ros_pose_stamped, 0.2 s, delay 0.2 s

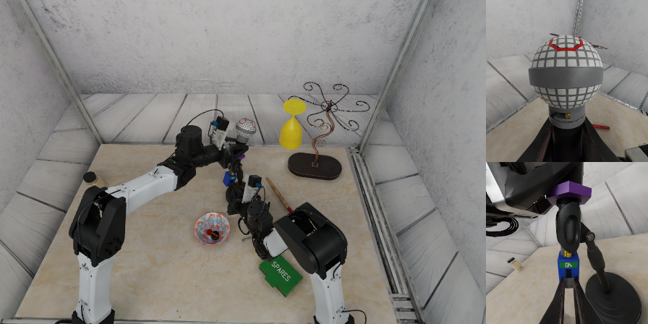R 421 -35 142, 88 47 -1, 42 -81 -41, 13. L 498 -62 260, 50 -85 -17, -84 -52 16, 31. Camera -131 -80 895, 66 2 -75, 2 -100 -1
right_pose: {position: {x: 0.4212, y: -0.0347, z: 0.1420}, orientation: {x: -0.712, y: -0.023, z: -0.631, w: 0.307}}
right_gripper: {position: 0.0131}
left_pose: {position: {x: 0.4979, y: -0.0619, z: 0.2600}, orientation: {x: 0.691, y: -0.324, z: 0.532, w: 0.367}}
left_gripper: {position: 0.0312}

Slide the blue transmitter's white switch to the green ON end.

right_pose: {position: {x: 0.4268, y: -0.0407, z: 0.1604}, orientation: {x: -0.708, y: -0.019, z: -0.636, w: 0.305}}
right_gripper: {position: 0.0073}
left_pose: {position: {x: 0.4972, y: -0.0623, z: 0.2619}, orientation: {x: 0.690, y: -0.323, z: 0.532, w: 0.370}}
left_gripper: {position: 0.0167}
